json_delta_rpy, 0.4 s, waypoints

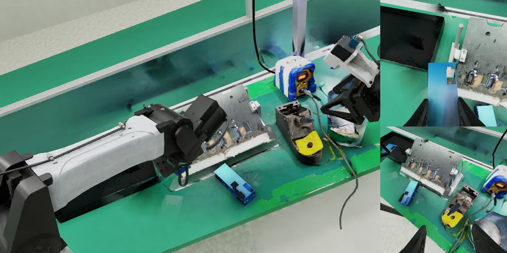R 169 -185 237, 66 47 -58, 58 -82 0, 60. L 259 167 153, 62 21 -76, 28 -96 -4, 38. Camera -216 128 710, 70 -4 -72, -28 -93 -23

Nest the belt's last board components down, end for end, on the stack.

{"right": {"position": {"x": -0.1, "y": 0.1, "z": -0.1}}, "left": {"position": {"x": -59.0, "y": -19.7, "z": -9.9}, "rotation": {"roll": 2.0, "pitch": -1.0, "yaw": 2.6}, "grip": 0.29}}
